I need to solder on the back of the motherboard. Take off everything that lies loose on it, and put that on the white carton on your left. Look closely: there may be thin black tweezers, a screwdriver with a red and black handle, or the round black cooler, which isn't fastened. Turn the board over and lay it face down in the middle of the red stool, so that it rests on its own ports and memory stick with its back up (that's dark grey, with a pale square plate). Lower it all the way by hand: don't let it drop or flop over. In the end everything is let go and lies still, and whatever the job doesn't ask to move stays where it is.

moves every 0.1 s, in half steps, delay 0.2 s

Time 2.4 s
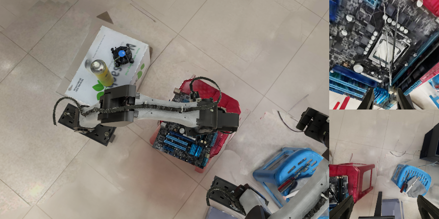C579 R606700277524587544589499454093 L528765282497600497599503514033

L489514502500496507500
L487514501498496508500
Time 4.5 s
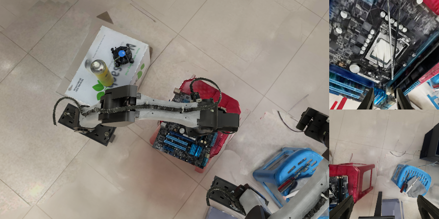C579 R606700277524587544589499454093 L528766281497600497599504515033

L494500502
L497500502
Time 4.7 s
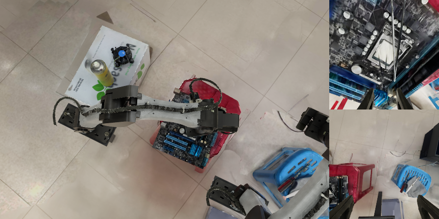C579 R606700277524587544589499454093 L528766281496600497599505516033

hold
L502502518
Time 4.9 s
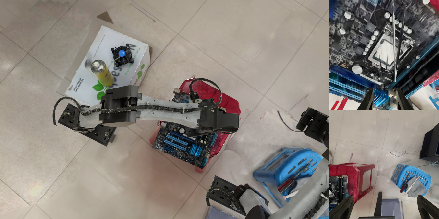C579 R606700277524587544589499454093 L527766281495600497599505516033

L505506535
L511510552
L516510563
L519512549
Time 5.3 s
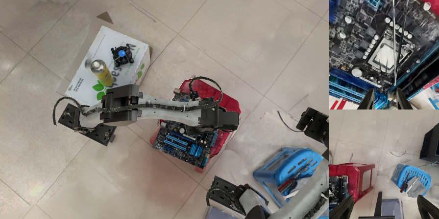C579 R606700277524587544589499454093 L527768285494600497598507518033

L519514533500506496500
L517516515498508494500
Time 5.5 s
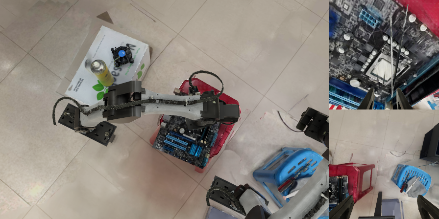C579 R606700277524587544589499454093 L528770290493600496598508519033

L516520507500506493500
L512524504500506496500
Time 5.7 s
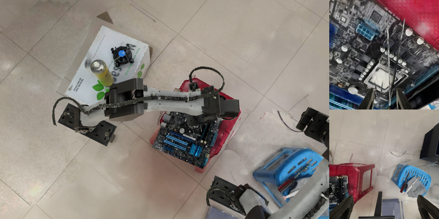C579 R606700277524587544589499454093 L528771291493600497598508518033

L508526505
L509520504
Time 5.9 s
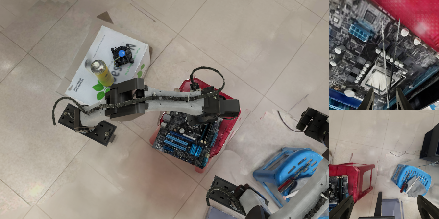C579 R606700277524587544589499454093 L529773292493600497598507518033

L508510505
L508502505
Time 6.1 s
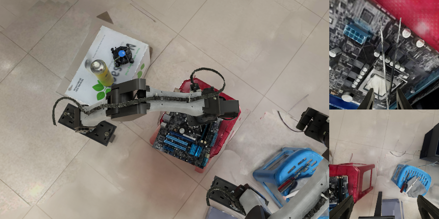C579 R606700277524587544589499454093 L529775292493600497598508517033

L508500505
L505500504
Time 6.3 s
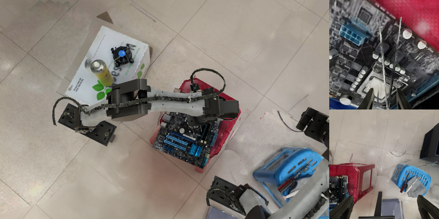C579 R606700277524587544589499454093 L529775292493600497598507517033

L505500504
L505500504
L505500504
L505500504
L505500504
hold
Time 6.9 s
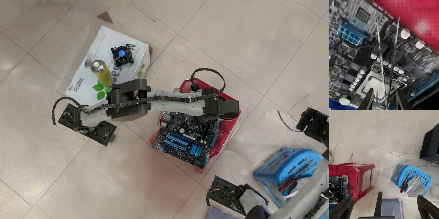C579 R606700277524587544589499454093 L529775292494600497598507516033

hold
hold
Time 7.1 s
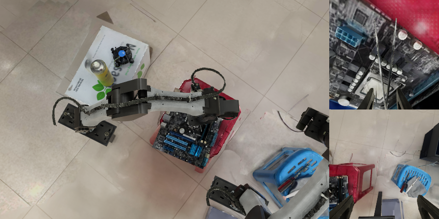C579 R606700277524587544589499454093 L530775292494600497599506516033

hold
L500500500499500498467
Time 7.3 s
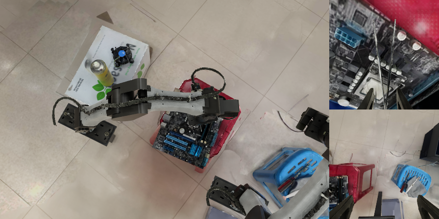C579 R606700277524587544589499454093 L530775292494600497599506516033

L500500500499500498467
L500500500500498500488
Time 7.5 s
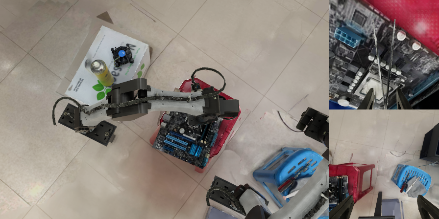C579 R606700277524587544589499454093 L530775292495600497599506516013

L497500499500498500492
L497500499500498500492
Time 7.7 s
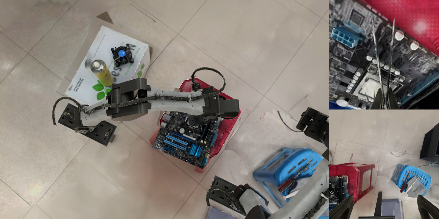C579 R606700277524587544589499454093 L530775292495600496599505516010

L497500499500500500492
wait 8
L497478499
L497454499
L490420511
L485388521
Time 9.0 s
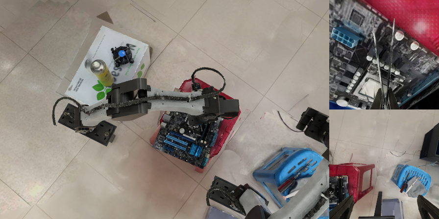C579 R606700277524587544589499454093 L530775292495600496599506516010

L462394567502506496492
L436412604502510496492
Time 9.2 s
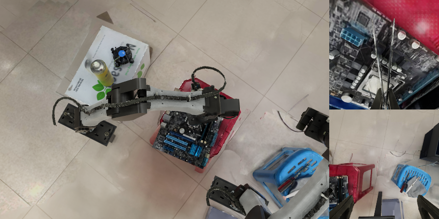C579 R606700277524587544589499454093 L529771293493600496598508516010

L413436635502514496492
L403458646503520498492
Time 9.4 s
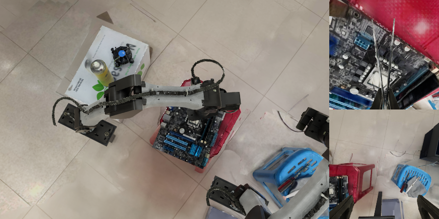C579 R606700277524587544589499454093 L526765300494600496599506515010

L406470644505526497492
L417470642506530494492
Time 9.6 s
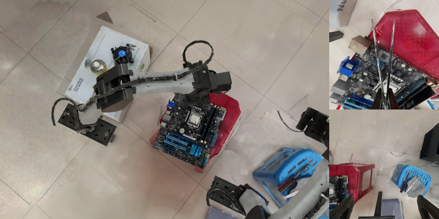C579 R606700277524587544589499454093 L517763313493600495598508515010

L425468644508530490492
L426466648511532491492
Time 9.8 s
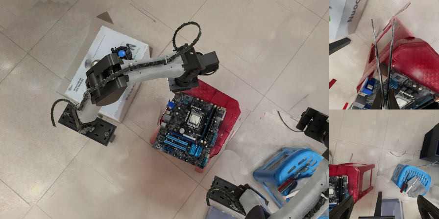C579 R606700277524587544589499454093 L508763325491599494599510512010

L419474645511532491492
L415478643512534493492
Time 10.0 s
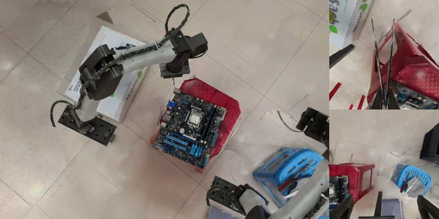C579 R606700277524587544589499454093 L502763337492600494599508508010

L405492635513534494492
L399506629513534494492
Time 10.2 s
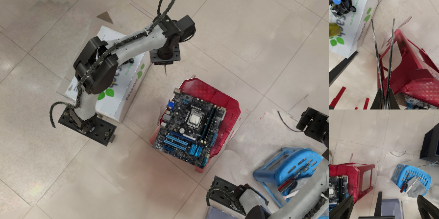C579 R606700277524587544589499454093 L494763349493600495600507504010

L393530615512534497492
L386548605511534498492
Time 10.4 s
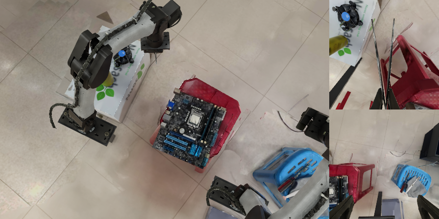C579 R606700277524587544589499454093 L485764360495600496600505499010

L384570590511534498492
L383584581511534498492
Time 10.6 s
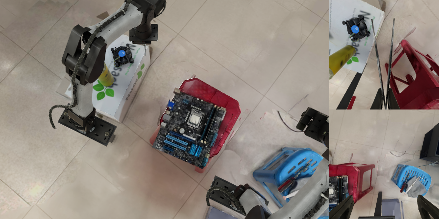C579 R606700277524587544589499454093 L474767368495600497600505495010

L384590575512534497492
L386590579515532498492
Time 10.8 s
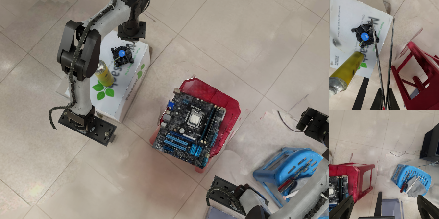C579 R606700277524587544589499454093 L465772371495600496599505491010

L388588585517532497492
L387588587517532497492
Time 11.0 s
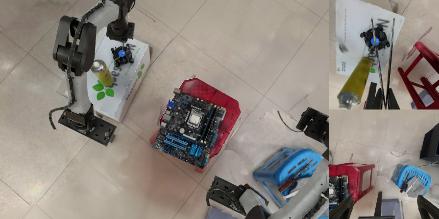C579 R606700277524587544589499454093 L451783376495600495599505485010

L390594584517532497492
L392598580517530497492
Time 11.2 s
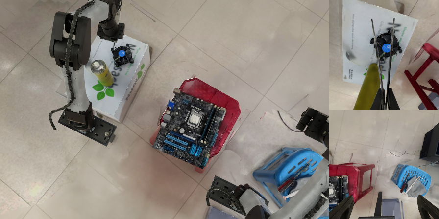C579 R606700277524587544589499454093 L441791381495600497598504480010

L418616573517526497492
L445628570517524497492
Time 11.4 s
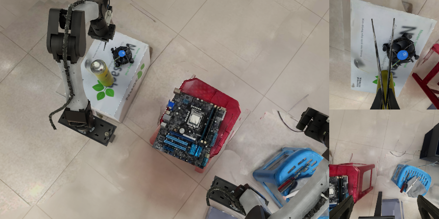C579 R606700277524587544589499454093 L433798383495600497597504477010

L480626562518518498492
L500618552518514498492
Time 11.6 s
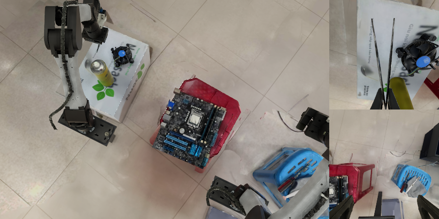C579 R606700277524587544589499454093 L423812386496600496596503472010

L508586550519510497492
L509560551519506497492
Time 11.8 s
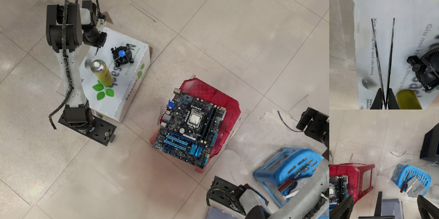C579 R606700277524587544589499454093 L422824386496600496595503469010

L510536553517504497492
L510524550517502497492
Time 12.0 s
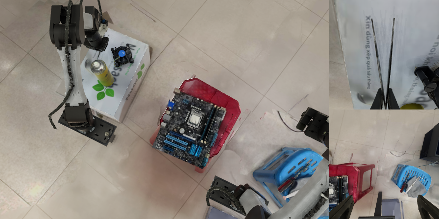C579 R606700277524587544589499454093 L422831386496600497595503468010

L509522541512502497492
L510524531511502498492
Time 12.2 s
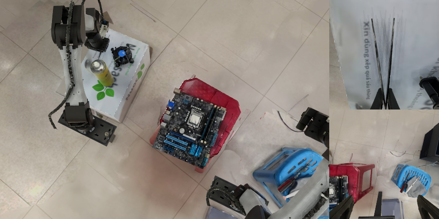C579 R606700277524587544589499454093 L422833388496600500594504467010

L510516527508502497492
L509510525508502497492
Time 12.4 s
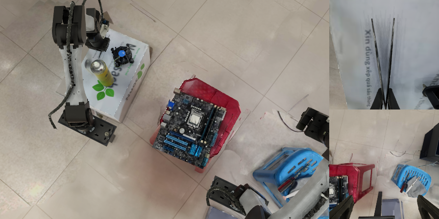C579 R606700277524587544589499454093 L422835389496600500594504467010

L509508525508502497518
L510508527508502497518
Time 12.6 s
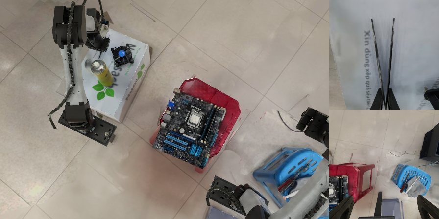C579 R606700277524587544589499454093 L422835389496600500594504467010

L510508524508502497514
L511510517508502497500
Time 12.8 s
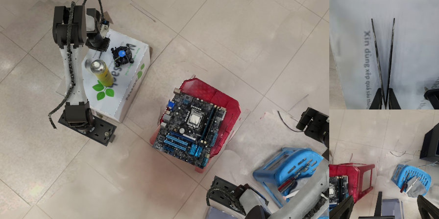C579 R606700277524587544589499454093 L422835390496600501594504467026

L511510517508502497500
L511510517508502497500
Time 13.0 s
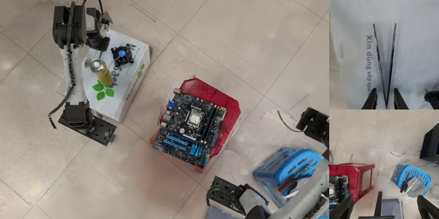C579 R606700277524587544589499454093 L422835390496600501594504467026

L511508517508502497500
L509508518508502497500
L508508516508502497500
L508508516508502497500
L508508516506502498500
L508508516506502498500
L508508516506502498500
L508508516506502498500
L508508516506502498500
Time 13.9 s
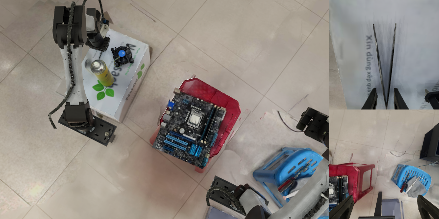C579 R606700277524587544589499454093 L422835390496600501594504467026

R485512510496496500500 L508486516506502498500
R468522517491492501500 L508462516506502498500
R444544531482484502494 L508426516508502497500
R429558538477482500494 L508390516508502497500
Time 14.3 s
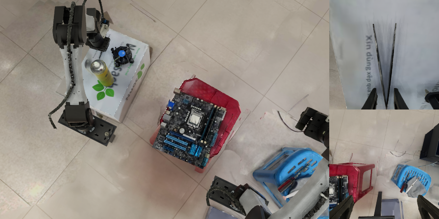C579 R603700279522587543590498457093 L422835390496600501594504467026

R412574544470478498491 L507356522510500496500
R402584547466476495494 L506338532514500496500
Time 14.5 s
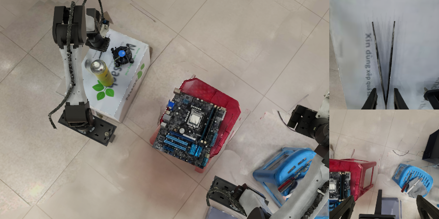C579 R596704282518590541594497465088 L422833388496600501594504467026

R392588539465476489491 L505338523516500495500
R389586530466476484494 L504348507513500494500
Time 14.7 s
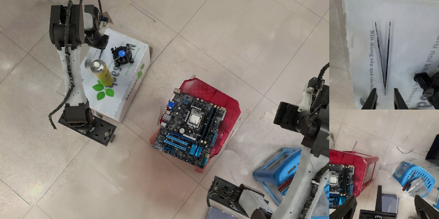C579 R587711286514593534597494476083 L423822392497600505594505467026

R384582514470474474491 L505354497510502494500
R384580504474474469494 L505356497510502494500
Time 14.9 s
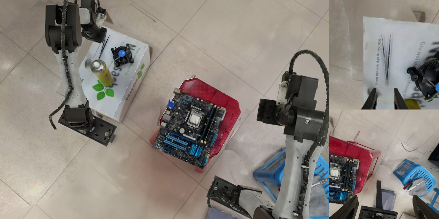C579 R575718289513596526599490488077 L423811393498599510594505467026

R385576487479472463491 L503352498513500494500
R386574477483470458493 L501352494513500494500
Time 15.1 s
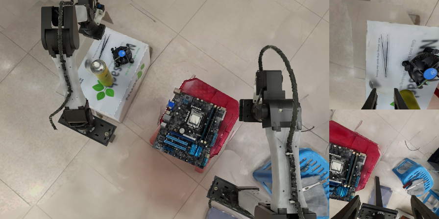C579 R563725289516597520599483501072 L424802394499599512594505467026

R390570460490466454491 L500354493513500494500
R392566452495462451494 L499358491513498494500
